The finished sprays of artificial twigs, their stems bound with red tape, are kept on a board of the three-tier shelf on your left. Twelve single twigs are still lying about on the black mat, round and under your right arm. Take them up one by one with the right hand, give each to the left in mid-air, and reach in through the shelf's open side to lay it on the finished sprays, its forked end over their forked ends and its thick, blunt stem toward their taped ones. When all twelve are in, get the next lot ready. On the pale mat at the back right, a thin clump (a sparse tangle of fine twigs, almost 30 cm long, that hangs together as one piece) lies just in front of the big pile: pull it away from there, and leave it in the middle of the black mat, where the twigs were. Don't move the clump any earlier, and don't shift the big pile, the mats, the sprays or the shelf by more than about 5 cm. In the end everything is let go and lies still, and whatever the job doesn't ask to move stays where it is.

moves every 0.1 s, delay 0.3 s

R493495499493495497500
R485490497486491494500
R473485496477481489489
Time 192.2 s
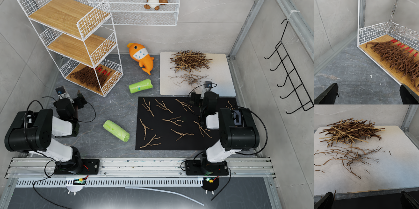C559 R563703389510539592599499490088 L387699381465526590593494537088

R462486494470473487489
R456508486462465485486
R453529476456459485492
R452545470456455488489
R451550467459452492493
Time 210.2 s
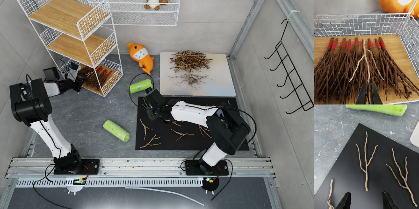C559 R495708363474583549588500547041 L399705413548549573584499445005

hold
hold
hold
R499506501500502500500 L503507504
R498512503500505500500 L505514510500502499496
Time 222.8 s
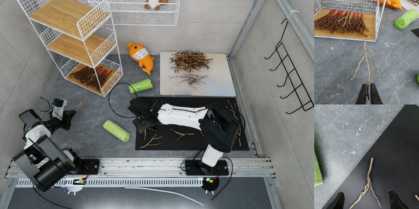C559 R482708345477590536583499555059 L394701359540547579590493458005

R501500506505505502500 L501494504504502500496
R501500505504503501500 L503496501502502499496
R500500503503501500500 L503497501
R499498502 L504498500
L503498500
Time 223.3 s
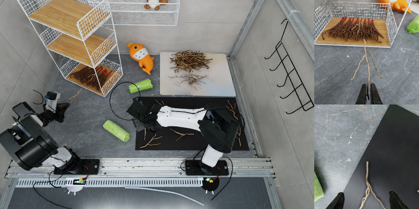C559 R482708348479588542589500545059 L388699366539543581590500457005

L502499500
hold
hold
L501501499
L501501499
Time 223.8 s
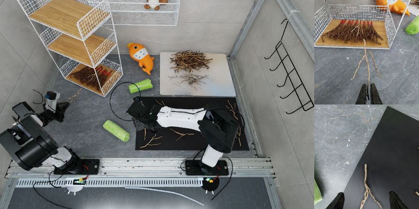C559 R482708348479587544589499545059 L389698366540542582590500456005

hold
hold
R498507503491500496479 L506502513500501501496
R496513506482500491479 L512504526499502501496
R492523510474501487488 L520506548499504502496
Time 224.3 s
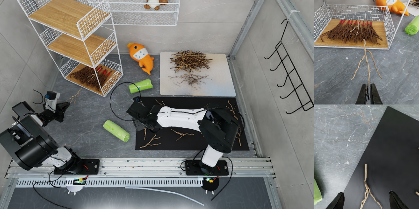C559 R482708348479587544589499545059 L389698366540542581590499456005

R494530510469501485500 L519507564499502504496
R501533501474500488500 L518506577500500506496
R507531492480499491500 L516504582501498506496
R509522487488499495500 L514505580502497506496
R504514491493499498500 L512507576502497505496
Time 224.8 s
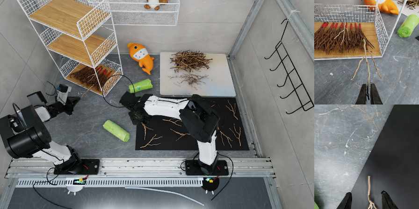C559 R477717355491597522590498543039 L402702382552545572582496443005

R501508496495499500500 L506512556502495504496
R502507497496499500500 L502515539502494503496
R502507497496500500500 L497515523502493503496
R502506497497500500500 L496513519502494503496
R502505497497500499500 L494505515503495503496
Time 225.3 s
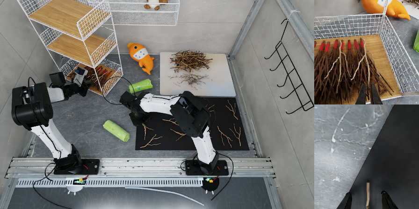C559 R479722352495599514590499544039 L411708407554547570580498440005

R503505497497500499500 L494500512504495503496
R503504498497500499491 L493498509503495502514
R502504498497500499491 L494499508503496502512
R503504498498500499495 L494500506502496502510
R504503500 L495500506502496502500
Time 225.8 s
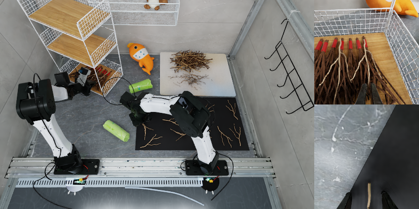C559 R479722352494599513590500544035 L411710410553547571580499441006

R503503500 L495500505501497502500
R503503499 L497501503
R503503499499501498479 L498501501
R503503499499500498479
R503503499499500499489
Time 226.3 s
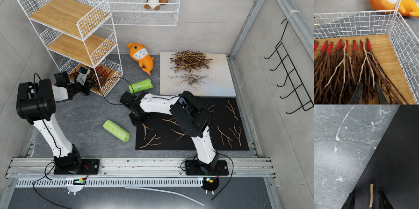C559 R478722352493599512589501545030 L410710411550547573582501443016

R503501499
R503501499
R503501499
R503501499500500499490 L494494490
R503501499500500499490 L487488480
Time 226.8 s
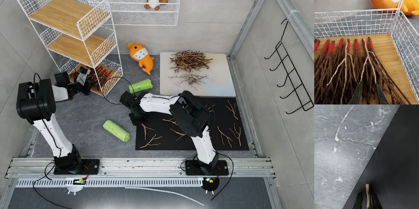C559 R478722352493599512590501545010 L409711411549547573582501443016

R502501499 L483478462501500500500
R502501499 L481468445
R507491506 L498464437504502502500
R511482512 L516466435505503503500
R515466523500510500496 L539475435504503504500
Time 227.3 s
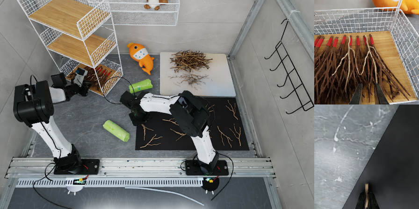C559 R478722352493599511589501545004 L403704402546547575584503446016

R515450533500520503496 L552482437504503504500
R504442534501532508496 L558488442503501505506
R499444529501542510496 L554493445502498504506
R497453519499548510496 L551498448500495504505
R496459514498552511496 L548504449499493503500
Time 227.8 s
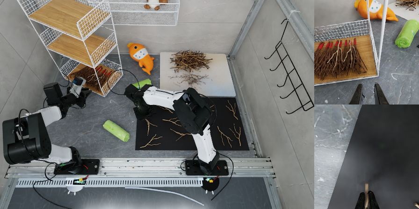C559 R485713362497599510597501526004 L422692378548541577580515442020

R495464512498554511496 L545509451497490503500
R494468512497555511496 L540514453496487504500
R493471513497556511496 L534516457496485505500
R492472513497556511496 L528515462497482505500
R492473511497555511496 L515514475499480506500
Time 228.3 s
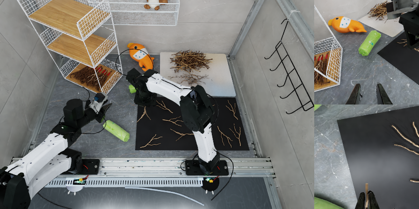C559 R485702368494599510594509466004 L452686354556537574573521435023

R492473510497555511496 L507507485501479504500
R492475508498548510496 L494495502504480500500
R493478507499541509496 L489490508504484498500
R494482505500527507496 L487489510504488497500
R495485504501517505496 L490492508503492498500
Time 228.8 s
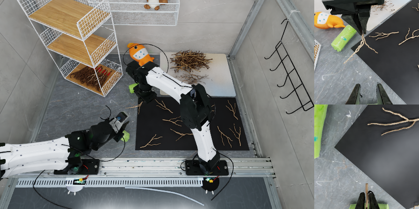C559 R483697371493599509560512421004 L465693340548545576574526438023

R495486504502510504496 L492494505502494499500
R494486504503506504496 L494495504502495499500
R494486505503504504496 L495495503501497499500
R494485505504503504496 L497497502
R495487504503502504496 L498498501
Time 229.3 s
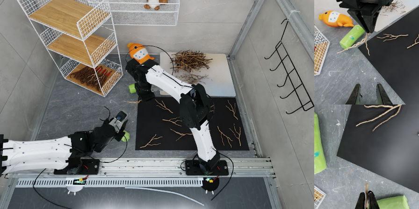C559 R483695372493599508541511410004 L462691343541542581580526446023

R497491502502501503496 L499500501
R498493501
R498493501
R498493501
R498493501
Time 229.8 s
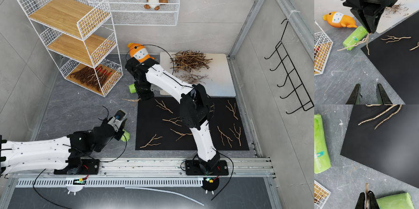C559 R483694372491599510539512409004 L461690343540541582581526447023

R499493501
R499494500
R499496500
hold
hold
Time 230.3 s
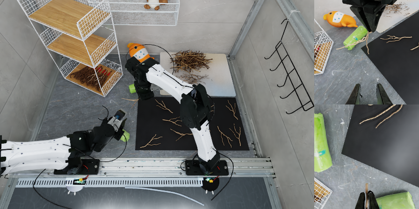C559 R482693373490599511539514409004 L461690343540541582581526447023

hold
hold
L507501510500498499500
L513501520501496499500
L521499534502495497500
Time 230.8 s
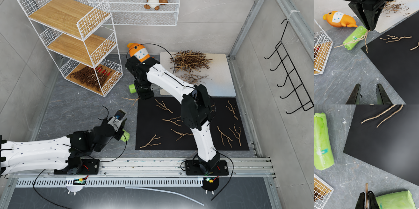C559 R482692373489599511538515409004 L461690343540541582581526447023

L527498541502496496500
L526493537503498494500
L526486530505500492500
L519487517505502493500
L511492508503502495500
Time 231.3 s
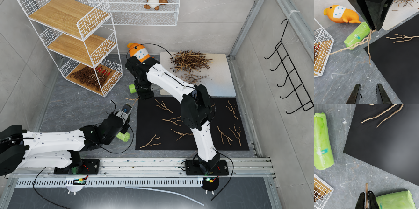C559 R482692373489599511538515409004 L466694355532545584584528453023

L506494502502502497500
L504496501
L503497501
L503497501
L502498501
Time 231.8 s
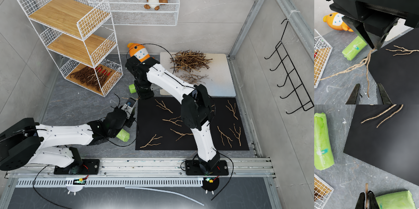C559 R482692373489599511538515409004 L470692359535541584584526453023

hold
hold
hold
L499502499
L499502499
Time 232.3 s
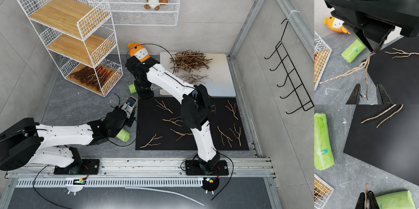C559 R482692373489599511538515409004 L471691360536539585584525453023

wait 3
L499502499
hold
L499502499500499500477
L499502499500499500477
L499502499500500501492
L500502499
L500502499
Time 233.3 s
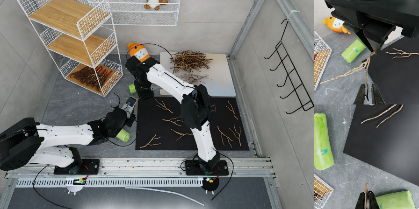C559 R482692373489599511538514409004 L471691360535539585585525453005

L501502499
R500501501500499499524 L500502499
R500501500500499499524 L500502499
R500501501500500499518 L500502499
R501503500
R502503500
R502503500
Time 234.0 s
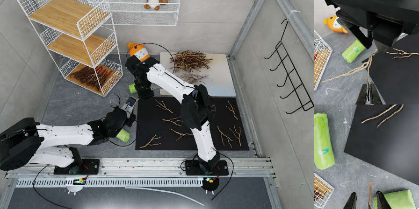C559 R482691373489599512538515409026 L471691360536539585585525453005

R511492500501497499500
R521482501502493500500
R530484500506480500500 L488501493500499499496
R538486497511469500500 L477501486499498499496
R537495494516457500505 L454500490499495497496
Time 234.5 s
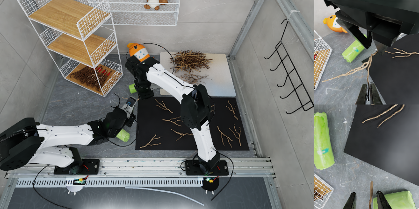C559 R484692374490599511542515411027 L471691359535540585584525453005

R529501497520449501505 L438496499499492495496
R523507501523444501505 L423501504498489495496
R520510504525443501500 L419507502496489496496
R518509506527442500500 L422511492494491497496
R517507507529442499500 L426515484493492497496
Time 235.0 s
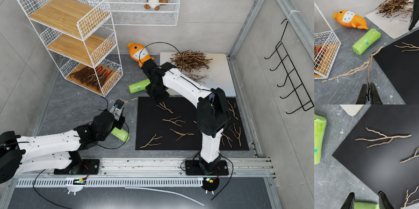C559 R500695369487598516577520439032 L451691358529537588590521461004

R516506508531442497505 L434520483491491496496
R516506507533442496505 L441526485489490495496
R516506507534443495505 L445530503488488494496
R516505507535444494500 L446524519491487492496
R510501509532452495500 L449513537497488492496
